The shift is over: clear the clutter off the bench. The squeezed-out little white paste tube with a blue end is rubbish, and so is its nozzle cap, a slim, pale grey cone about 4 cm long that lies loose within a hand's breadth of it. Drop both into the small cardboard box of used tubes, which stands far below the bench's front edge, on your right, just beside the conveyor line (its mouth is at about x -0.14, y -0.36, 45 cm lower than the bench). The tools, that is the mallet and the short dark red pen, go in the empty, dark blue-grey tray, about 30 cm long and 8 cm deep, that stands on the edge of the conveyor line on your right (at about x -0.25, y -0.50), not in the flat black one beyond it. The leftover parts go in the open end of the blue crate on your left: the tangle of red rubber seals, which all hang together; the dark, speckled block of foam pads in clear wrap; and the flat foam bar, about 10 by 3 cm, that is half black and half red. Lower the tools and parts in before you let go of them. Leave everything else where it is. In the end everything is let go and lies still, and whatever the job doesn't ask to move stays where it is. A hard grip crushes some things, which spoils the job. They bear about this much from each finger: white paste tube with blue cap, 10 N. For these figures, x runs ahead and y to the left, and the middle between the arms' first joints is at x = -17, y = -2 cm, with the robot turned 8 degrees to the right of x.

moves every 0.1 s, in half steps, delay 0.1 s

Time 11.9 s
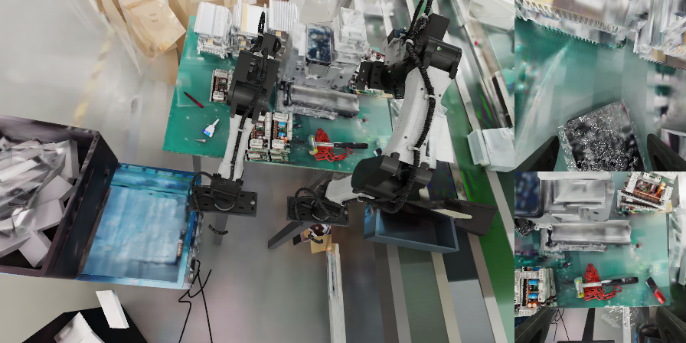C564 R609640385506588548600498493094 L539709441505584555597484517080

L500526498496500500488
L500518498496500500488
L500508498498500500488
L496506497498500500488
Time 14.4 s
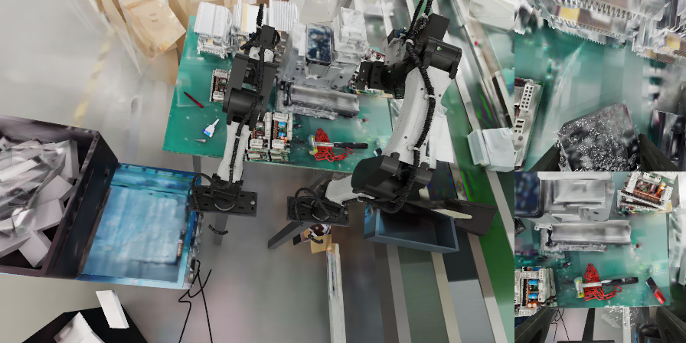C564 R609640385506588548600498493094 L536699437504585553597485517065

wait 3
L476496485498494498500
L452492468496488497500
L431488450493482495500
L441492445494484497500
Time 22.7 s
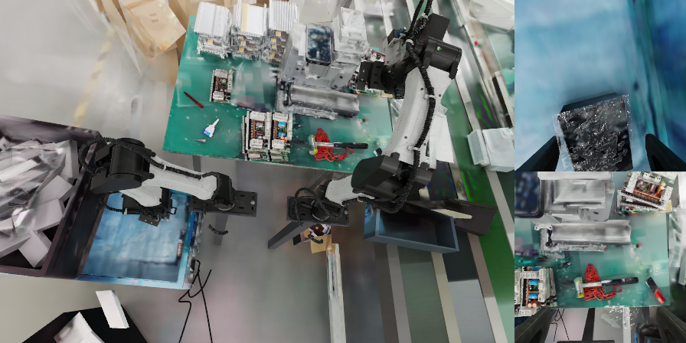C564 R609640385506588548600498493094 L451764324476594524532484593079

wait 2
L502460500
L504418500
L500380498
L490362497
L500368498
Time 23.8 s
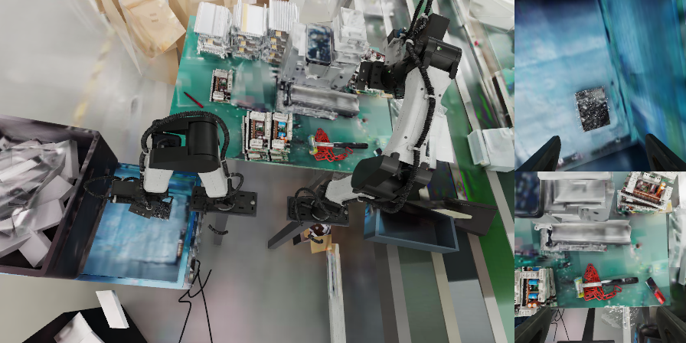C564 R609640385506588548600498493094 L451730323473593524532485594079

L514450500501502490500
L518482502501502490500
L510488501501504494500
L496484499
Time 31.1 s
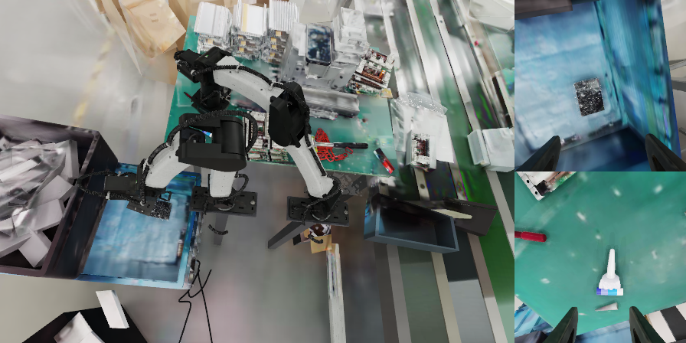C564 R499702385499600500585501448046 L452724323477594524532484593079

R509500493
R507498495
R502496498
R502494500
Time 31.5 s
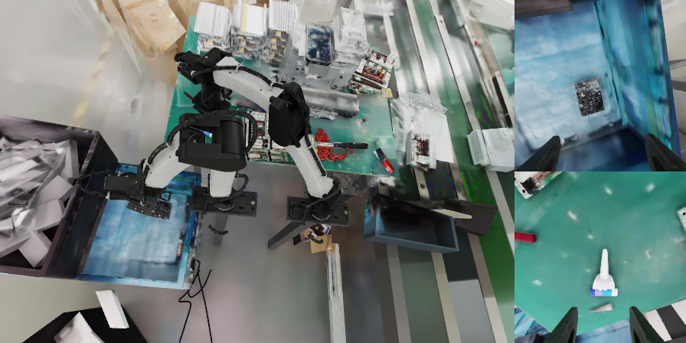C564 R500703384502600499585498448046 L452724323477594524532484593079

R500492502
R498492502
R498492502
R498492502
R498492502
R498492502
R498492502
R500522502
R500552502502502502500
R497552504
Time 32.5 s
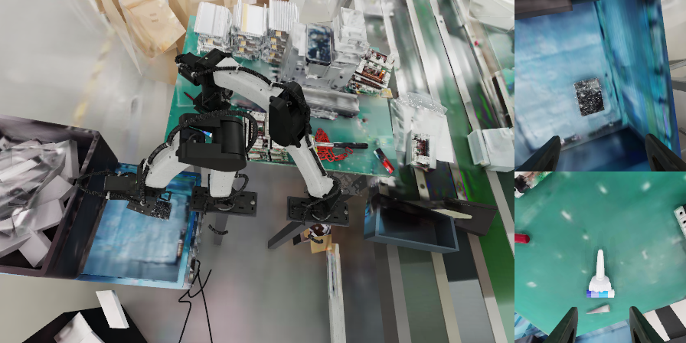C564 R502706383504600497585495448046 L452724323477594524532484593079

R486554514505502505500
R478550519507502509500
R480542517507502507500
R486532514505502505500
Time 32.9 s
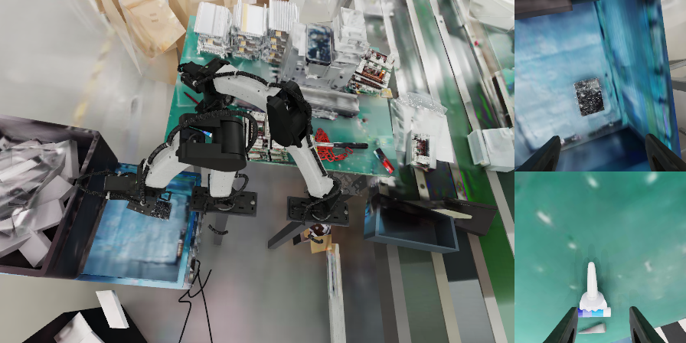C564 R502712382503600497585495447046 L452724323477594524532484593079

R484520514505502505500
R487518512
R491518509502502504495
R491518509502500502495
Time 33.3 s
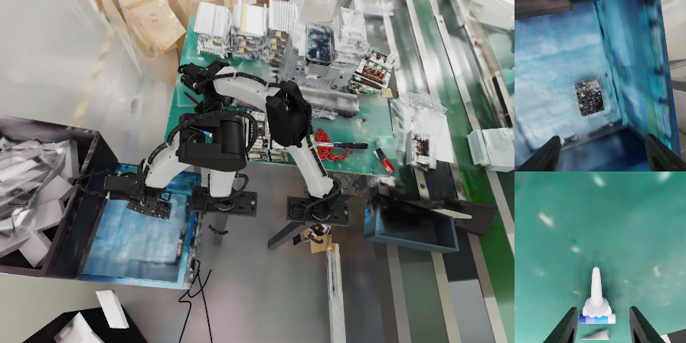C564 R501713383502600499585498447044 L452724323477594524532484593079

R493516507502500502495
R495514505500500500495
R499514504500500500495
R500514502498500498495
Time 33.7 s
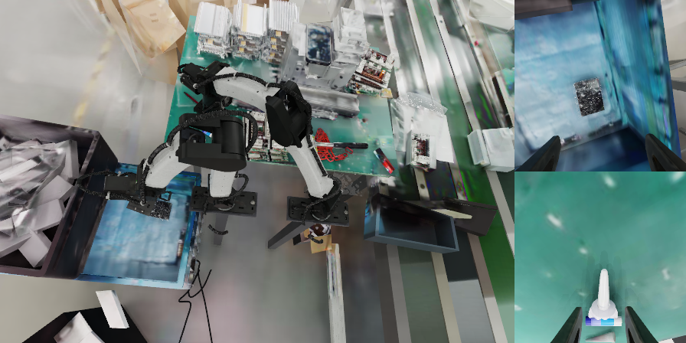C564 R500713384500600500585500447037 L452724323477594524532484593079

R502512500498500498495
R504512500498500496495
R502508500498500498495
R502502500500500498495
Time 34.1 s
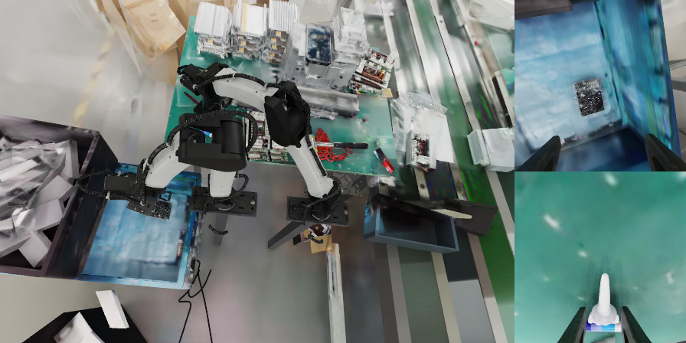C564 R500715384501600499585499447030 L452724323477594524532484593079

R500498500500500500495
R500496500500500500495
R500496500500500500495
R500496500500500500495
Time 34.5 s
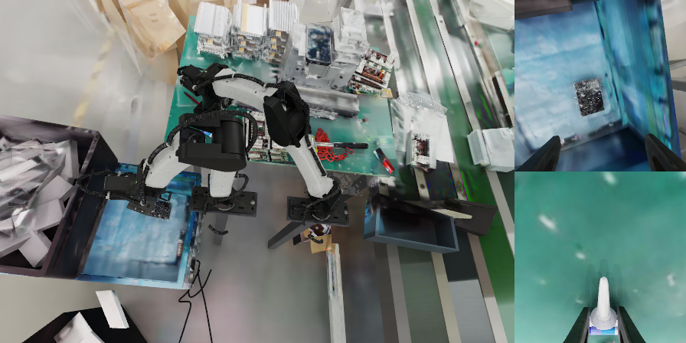C564 R500715384501600499585499447025 L452724323477594524532484593079

R500496500500500500495
R500496500500500500509
R500470500
R500444500
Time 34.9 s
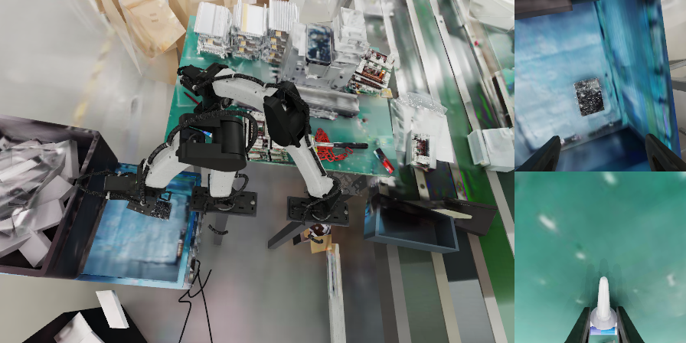C564 R500714384501600499585499447024 L452724323477594524532484593079

R502422498
R509416493
R517440488497500494500
R520466485495500495500
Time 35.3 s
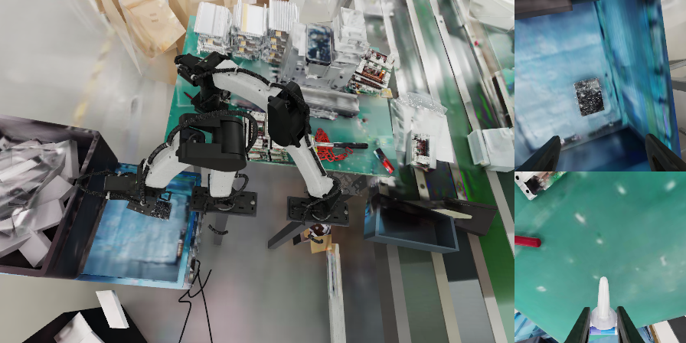C564 R498703386498600501585502447024 L452724323477594524532484593079

R520486485495500495500
R515488490
R511488491
R511488491
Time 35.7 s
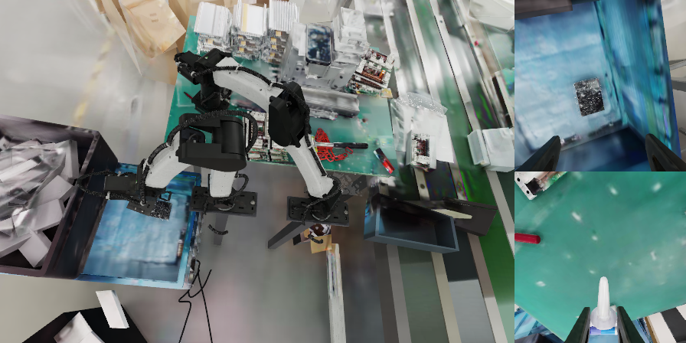C564 R499703385500600500585500447024 L452724323477594524532484593079

R509488493
R507488495
R503486496
R502484498
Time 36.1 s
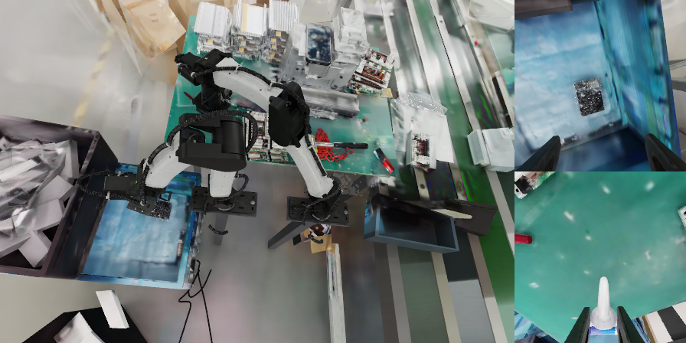C564 R500703384502600498585498447024 L452724323477594524532484593079

R500486500
R498492502
hold
hold
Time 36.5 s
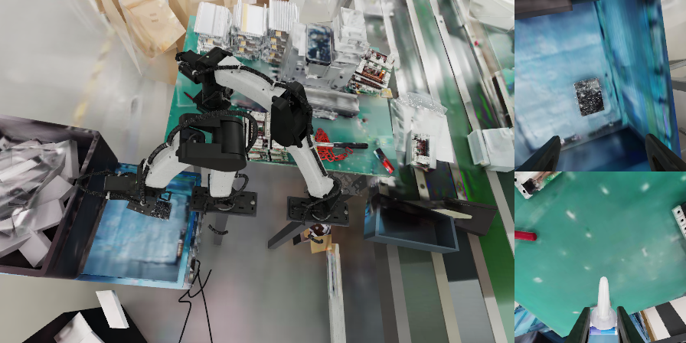C564 R500701384500600499585499447024 L452724323477594524532484593079

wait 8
R525464493
R553426485
R576416481
R591416483
R595436484
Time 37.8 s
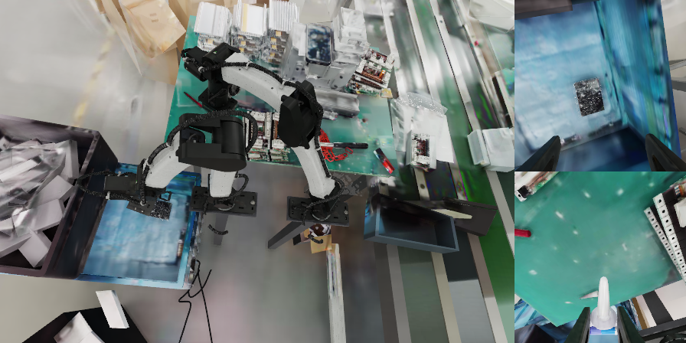C564 R509691381500600499584500446024 L452724323477594524532484593079

R571468489
R567484488
R571490487
R585486487
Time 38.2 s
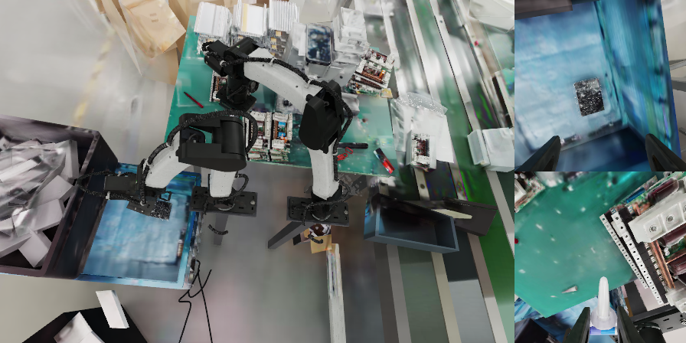C564 R521688378503600496584496446024 L452724323477594524532484593079

R562480498507496505500
R557482503509496507500
R561490501507494505500
R576498497504496503500
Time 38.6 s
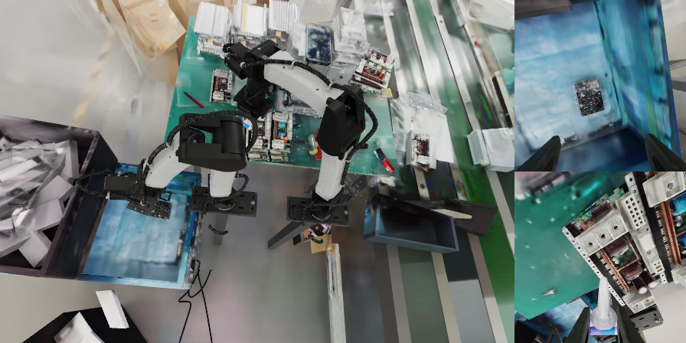C564 R533685375503600496584496446024 L452724323477594524532484593079

R561496503507496505500
R559496503509494505500
R563498500509494505500
R578502496507494505500
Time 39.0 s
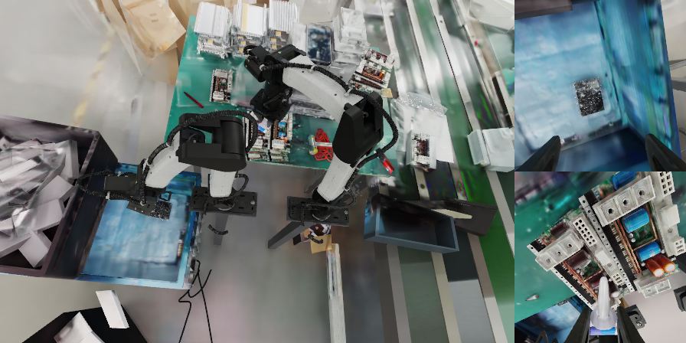C564 R545685373502600496584496446024 L452724323477594524532484593079

R563500502507496505500
R559500501509494505500
R560506497506492503500
R577510488506494501500
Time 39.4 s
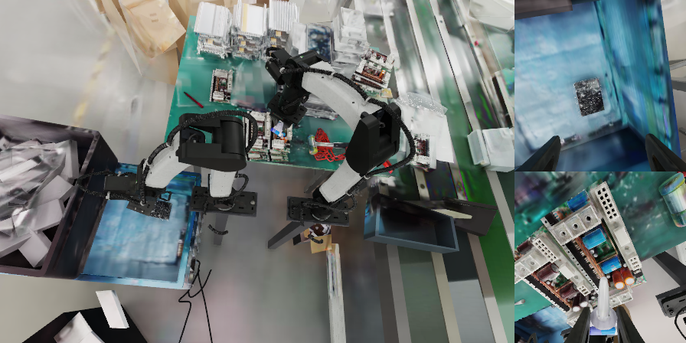C564 R557684371502600496584497446024 L452724323477594524532484593079

R562506494506494503500
R560506495508492503500
R564510492506492503500
R577514486506492501500
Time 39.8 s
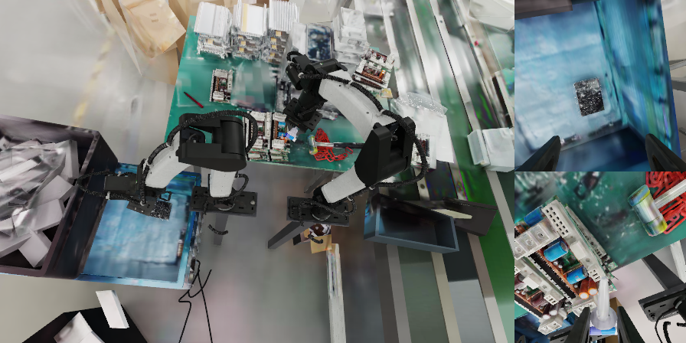C564 R569685368501600496584497445024 L452724323477594524532484593079

R559510491506492501500
R557510489506490501500
R565514486506490501500
R580520480506492501500
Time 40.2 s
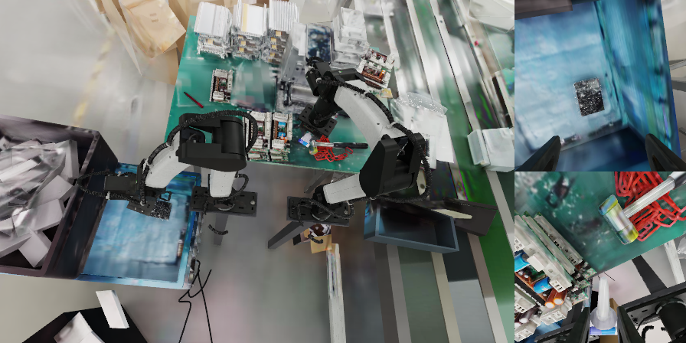C564 R580686364500600496584498445024 L452724323477594524532484593079

R561516486506492501500
R555516487506488501500
R561520484506488499500
R576524477506490499500
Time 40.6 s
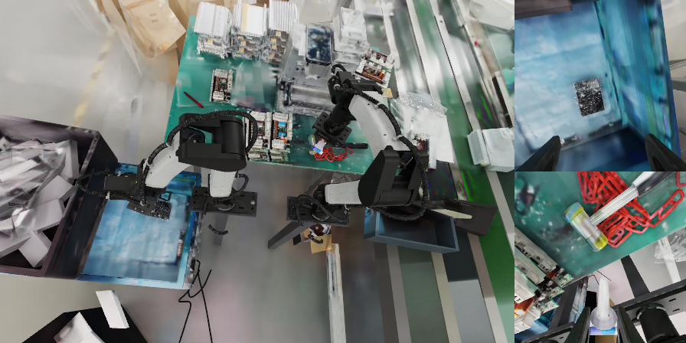C564 R591688360500600496583498445024 L452724323477594524532484593079

R559518485508490499500
R557518485508486499500
R562522482508486497500
R575528473506490497500
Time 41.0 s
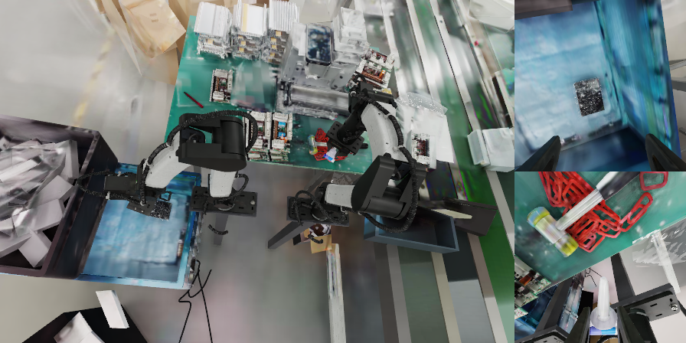C564 R601691354499600496583499444024 L452724323477594524532484593079

R558522483506488497500
R558524483508484497500
R564526478507484495500
R577532468507488495500
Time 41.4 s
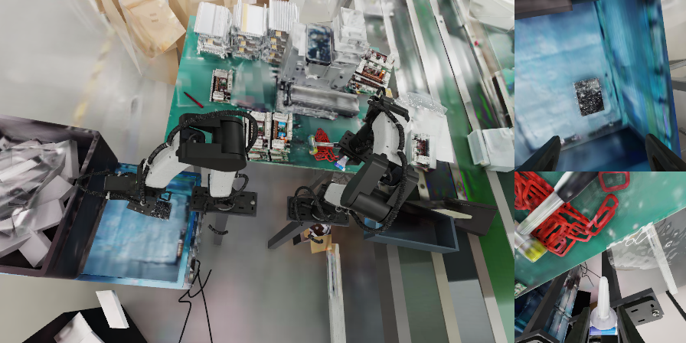C564 R611694349497600496583500444024 L452724323477594524532484593079

R560524480507486495500
R562526480507484493500
R568530476505484493500
R574534467505488495500
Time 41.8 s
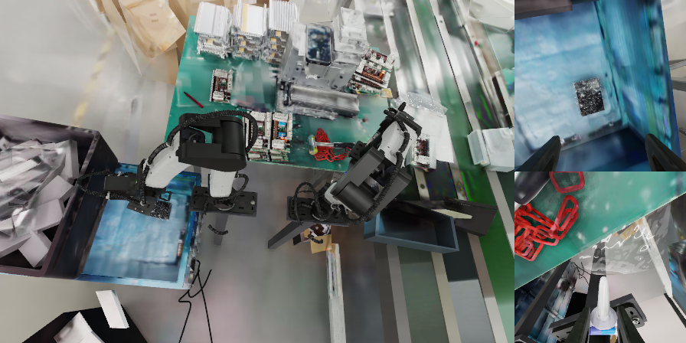C564 R620697343497600498583501444024 L452724323477594524532484593079

R563532474503486496500
R556530481503484496500
R551526486503484494500
R548526484501488494500
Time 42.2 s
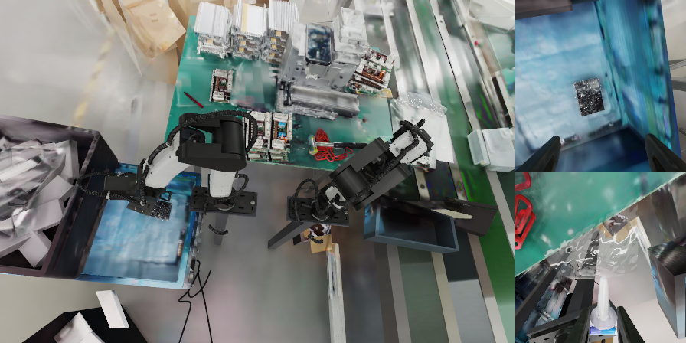C564 R627700338497600498583502445024 L452724323477594524532484593079

R542524485501490494500
R537522487501490496500
R533520490501492496500
R529520492500492496500
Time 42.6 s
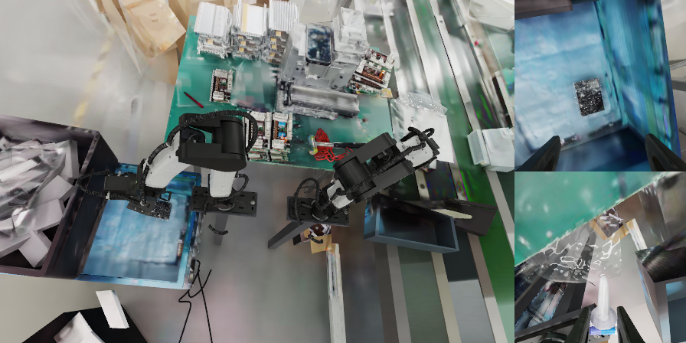C564 R632702335497600499585502447024 L452724323477594524532484593079

R527518493499494494500
R527516493501496494500
R529514490501496494500
R523516493
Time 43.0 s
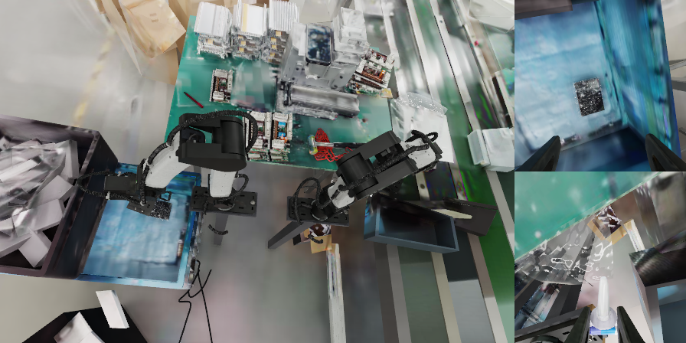C564 R635703333498600499585502447024 L452724323477594524532484593079

R520514498
R516512500
R514510500
R514510498
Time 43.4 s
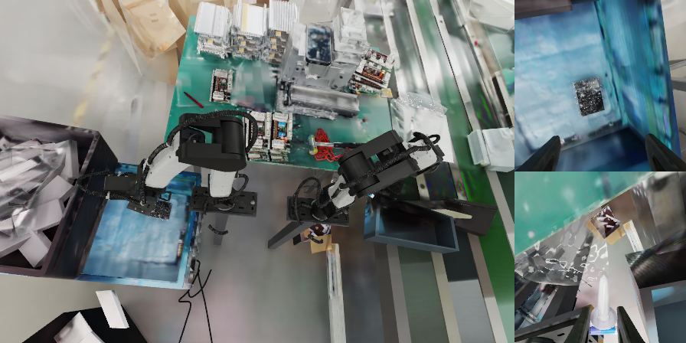C564 R635703333498600500586501449024 L452724323477594524532484593079

R514510498
R510510499
R506508499500500498522
R502504498498500500522
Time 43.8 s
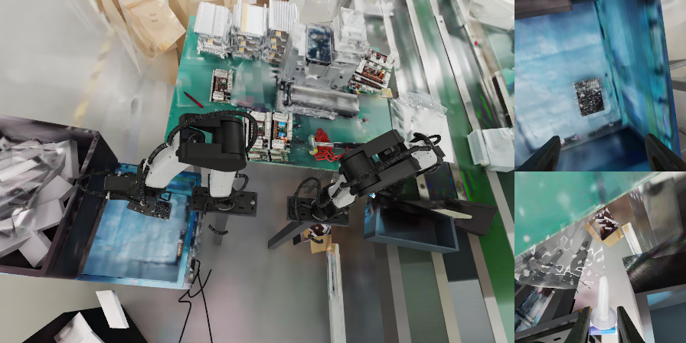C564 R637704333499600500586501449034 L452724323477594524532484593079

R500502498498500500512
hold
hold
hold
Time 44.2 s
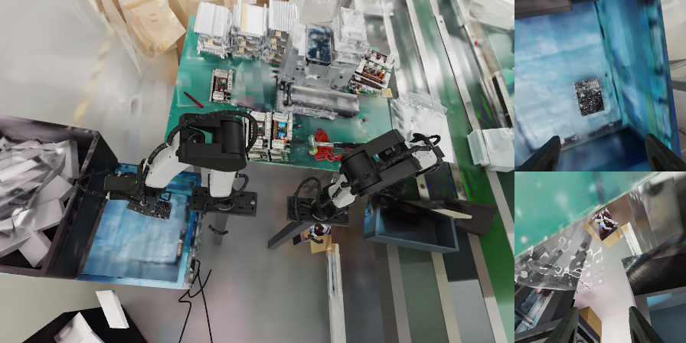C564 R637704333499600500586500449046 L452724323477594524532484593079

hold
hold
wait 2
R474490517500490500500
R452482532500480500500
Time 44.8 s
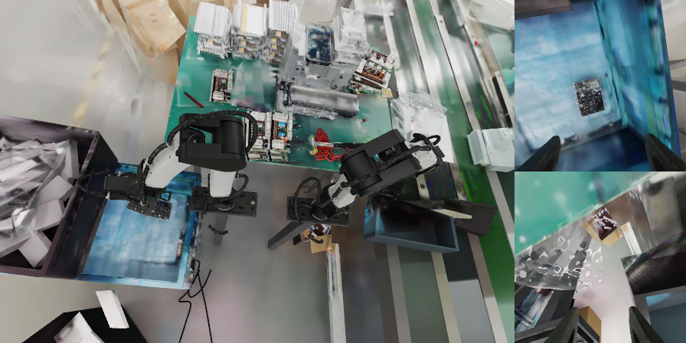C564 R637705333500600499586500450046 L452724323477594524532484593079

R431472545500472500500
R439474532500480502500
R435474526499484504500
R429476527497482506500
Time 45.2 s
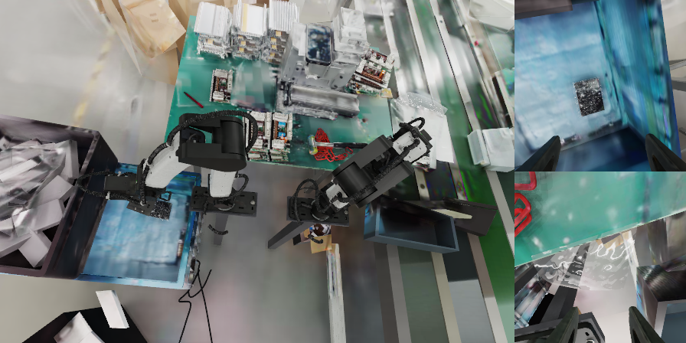C564 R629701341502600500594498465046 L452724323477594524532484593079

R420470536499478504500
R436474524499486504500
R440470523499488504500
R437466530498484502500
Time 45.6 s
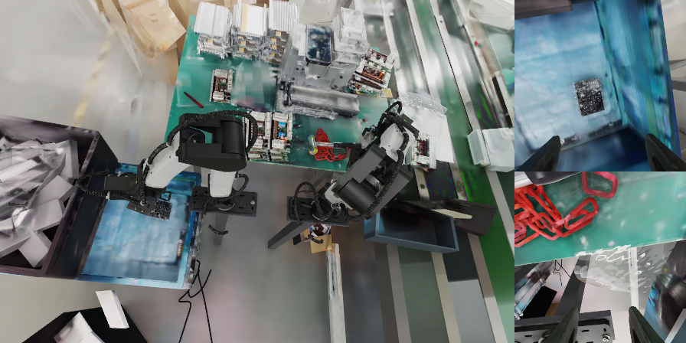C564 R618699346500600499598500479046 L452724323477594524532484593079

R427460541502478502500
R448462533504486500500
R447462529504488500500
R439462530502486500500
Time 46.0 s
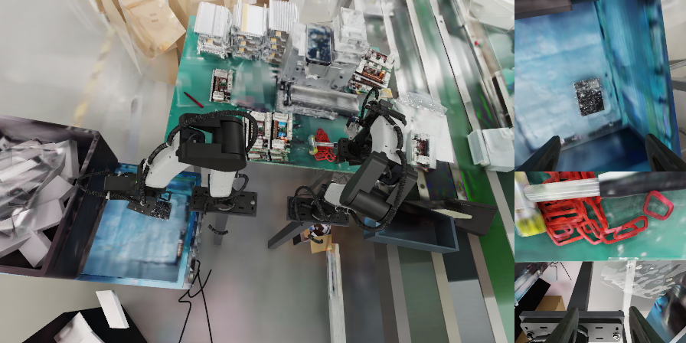C564 R609697352500600498600500493046 L452724323477594524532484593079

R424458540502478502500
R447466527502488502500
R446472523500488502500
R438474522498484502500
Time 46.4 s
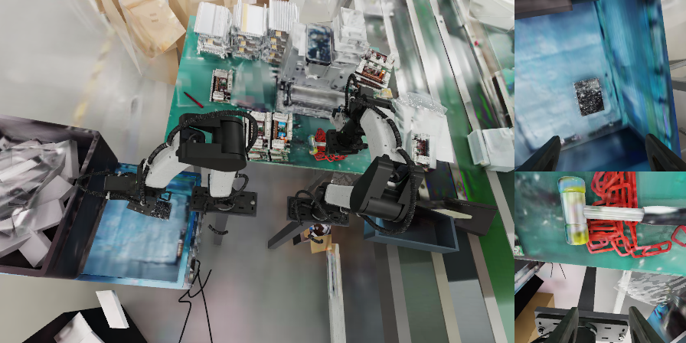C564 R598693357501600500600499507046 L452724323477594524532484593079

R419468532498476502500
R416468535500474502484
R417470530500476502484
R419472526500476502492
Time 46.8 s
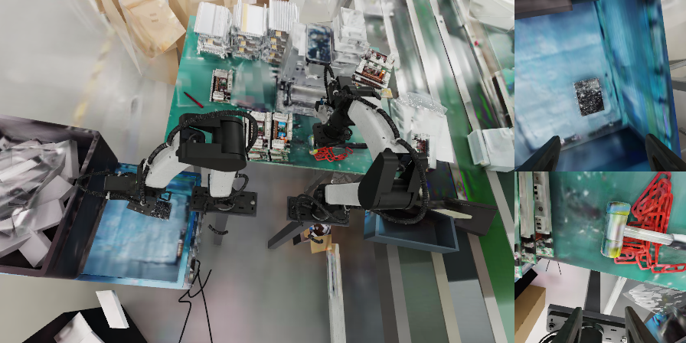C564 R585690362501600499596499527031 L452724323477594524532484593079

R416472522500476502500
R414474521500476502500
R414474519498474502500
R413478517498474502500
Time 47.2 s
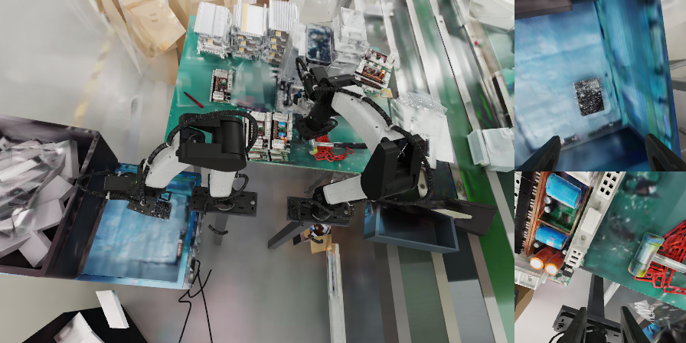C564 R571688366501600500590499543030 L452724323477594524532484593079

R411478515498474502500
R411480511498474502500
R408482509498472502500
R410484505498472502500
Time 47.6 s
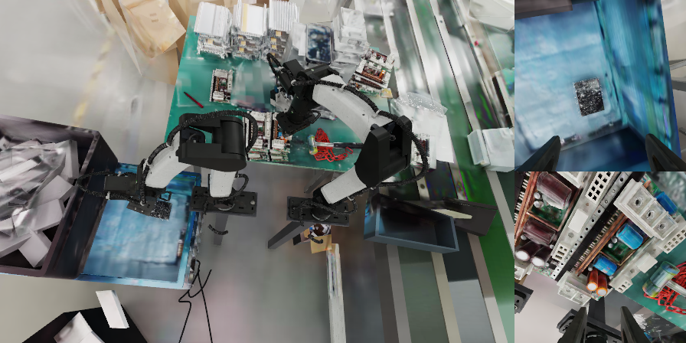C564 R556687369501600500581499559030 L452724323477594524532484593079

R410484503498470500500
R407486501498470500500
R407488501498468500500
R409490499498468500500
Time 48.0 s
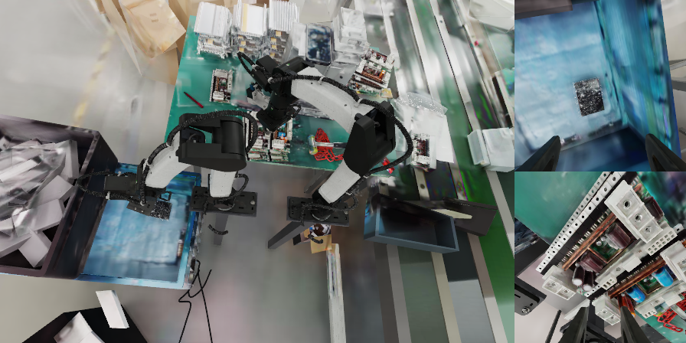C564 R541687370501600500570499571030 L452724323477594524532484593079

R439490497498476500500
R439492497498476500500
R433494498498472500500
R411498499498466500500
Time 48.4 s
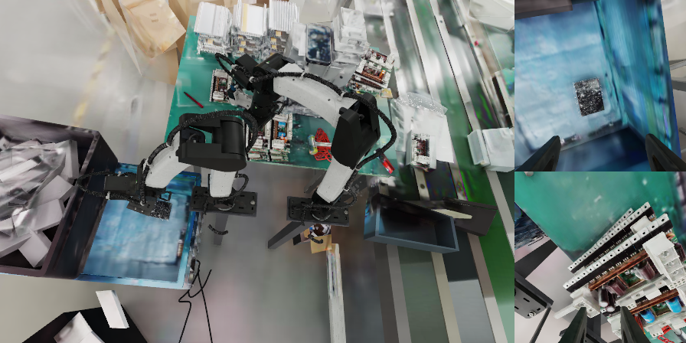C564 R530687371501600500561499580030 L452724323477594524532484593079

R435498496498472500500
R439502493498474498500
R435504496498472498500
R413508499498466500500
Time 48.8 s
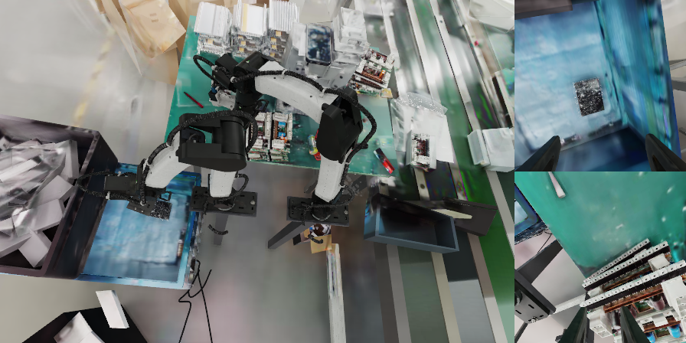C564 R519688371501600501549499587030 L452724323477594524532484593079

R433508494498472498500
R441514493496472499500
R439518495496472499500
R425524497498468498500
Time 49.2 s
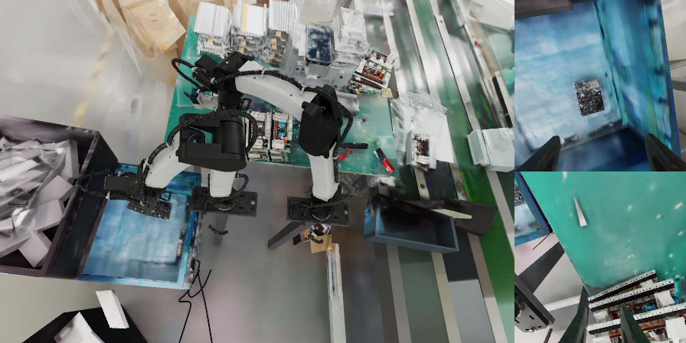C564 R508691372500600501536499593030 L452724323477594524532484593079

R436524490498472498500
R452526488496476497500
R465524490496482499500
R465524496498484498500
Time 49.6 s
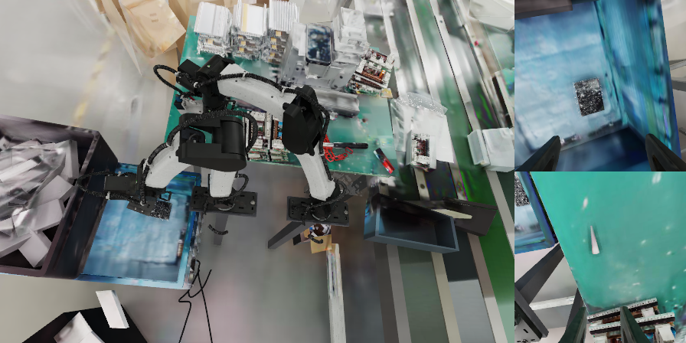C564 R499696371501600501525499597030 L452724323477594524532484593079

R469524494498486498500
R467520492498486500500
R471516494498488502500
R473512497500490502500
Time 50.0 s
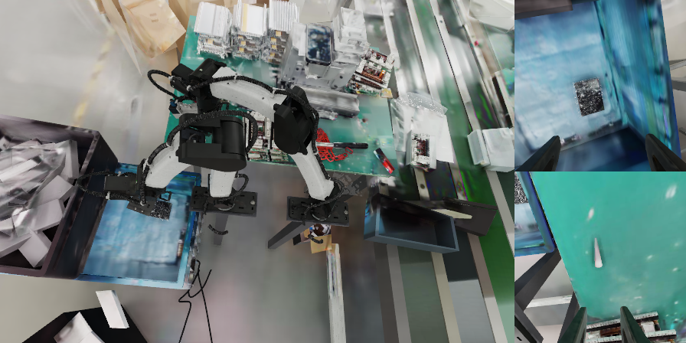C564 R496700371503600500520500598030 L452724323477594524532484593079

R471512497500492504500
R468512498500492504500
R468514498500490504500
R470510500500492504500
